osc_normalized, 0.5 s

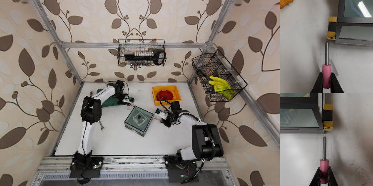R 275 -211 46, 24 45 -86, 87 -49 -2, 13. L 426 53 59, -8 -53 -84, -91 39 -16, 13. Camera -121 -35 885, 63 -1 -78, -1 -100 0

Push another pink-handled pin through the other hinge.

[-0.001, 0.000, -0.003, 0.000, 0.000, 0.000, 1.00, 0.000, 0.000, -0.012, 0.003, 0.008, -0.004, 1.00]
